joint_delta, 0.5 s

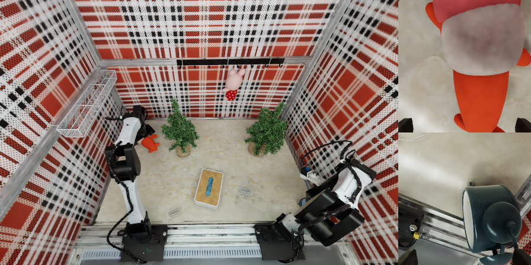R joints -54 76 64 -82 0 -78, 113 -462 146, -4 5 -100, 41 -91 -6, 80. L joints 7 124 113 -64 -9 -36, 475 387 126, 25 19 -95, 69 -72 4, 87. Camera -121 55 879, 65 0 -76, -1 -100 0

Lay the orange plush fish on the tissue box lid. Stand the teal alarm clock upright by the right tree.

R481509509545530489501 L498510500485547495501
